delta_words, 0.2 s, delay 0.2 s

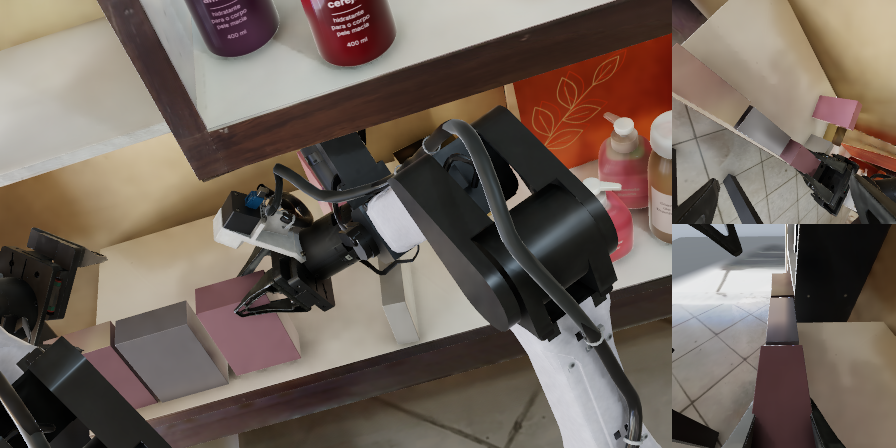R -304 725 581, -93 33 -13, -14 0 99, 30. L -438 636 534, 22 78 59, 46 -61 64, 91. Camera 850, -20 73 66, 96 27 0

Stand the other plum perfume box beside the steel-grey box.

R left 12 down 1 away 7 tipaway 2 close 30 L tipaway 0 open 1
